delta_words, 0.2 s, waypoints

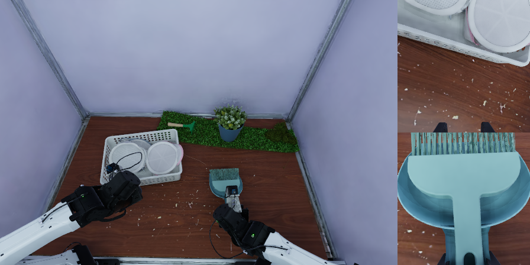R 119 819 308, -3 67 74, 100 0 4, 30. L -222 731 326, 13 81 57, 87 -37 32, 31. Camera 907, 0 77 63, 100 0 0

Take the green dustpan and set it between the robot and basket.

R left 72 up 4 near 31 tipaway 2 cw 7 close 11 L right 66 down 21 near 36 tipnear 19 tipright 12 close 15
